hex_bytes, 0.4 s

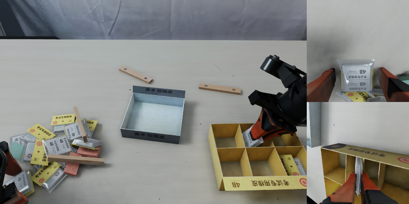R 203 419 331, -50 87 -2, 87 50 2, 6. L -262 461 245, 22 97 12, -46 0 89, 66. Camera 476, -1 71 71, 100 1 0

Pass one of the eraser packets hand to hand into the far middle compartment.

803806807800800800FFF7F97F68068047F27FD57E
